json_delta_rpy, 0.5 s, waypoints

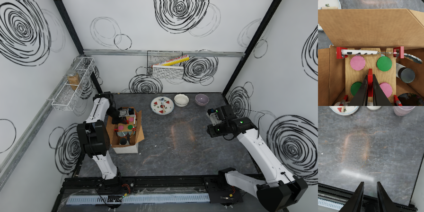R 236 -240 210, 40 10 -91, 26 -97 1, 29. L 338 277 148, 3 -44 -90, -100 -6 0, 8. Camera -138 82 884, 64 -3 -77, -2 -100 2

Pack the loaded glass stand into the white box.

{"right": {"grip": 0.33}, "left": {"position": {"x": 1.2, "y": -0.3, "z": -35.4}, "rotation": {"roll": 0.2, "pitch": 0.3, "yaw": 0.0}, "grip": 0.00}}
